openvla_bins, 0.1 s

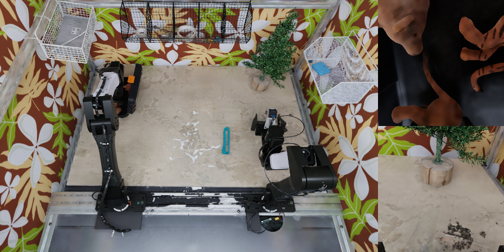R 352 -40 1013, 18 -73 66, 98 9 -17, 91. L -373 -116 1145, -32 40 86, 95 20 25, 28. Camera 980, 0 -48 -88

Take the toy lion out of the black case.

128 128 128 128 128 128 255 123 130 120 132 128 128 32
